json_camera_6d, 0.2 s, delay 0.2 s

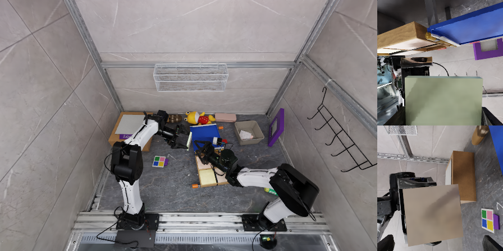R 44 115 806, -75 -46 47, 11 62 78, 92. L -5 82 823, 90 39 21, 24 -83 50, 76. Camera 892, 0 -65 -76
{"right": {"position": [0.044, 0.115, 0.806], "rotation": [0.647, -0.639, 0.417, 0.110, 0.619, 0.778], "gripper": 0.092}, "left": {"position": [-0.005, 0.082, 0.823], "rotation": [-0.372, 0.392, 0.841, 0.245, -0.833, 0.496], "gripper": 0.076}}

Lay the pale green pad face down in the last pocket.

{"right": {"position": [0.043, 0.102, 0.790], "rotation": [0.644, -0.635, 0.426, 0.047, 0.589, 0.807], "gripper": 0.093}, "left": {"position": [-0.001, 0.075, 0.809], "rotation": [-0.322, 0.479, 0.817, 0.231, -0.797, 0.558], "gripper": 0.034}}
